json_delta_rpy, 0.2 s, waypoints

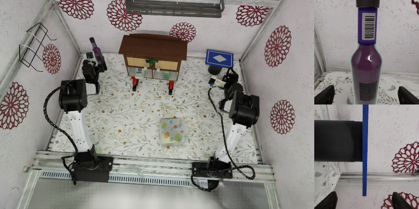R 545 -420 111, 100 -6 0, 0 0 100, 72. L 611 392 105, 99 12 -6, 12 -99 0, 83. Camera -122 -21 935, 46 1 -89, 5 -100 1

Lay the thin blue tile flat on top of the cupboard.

{"right": {"position": {"x": 1.3, "y": -0.5, "z": 0.5}, "rotation": {"roll": -0.3, "pitch": -0.3, "yaw": 0.4}}, "left": {"rotation": {"roll": 0.0, "pitch": -0.2, "yaw": 0.0}, "grip": 0.90}}
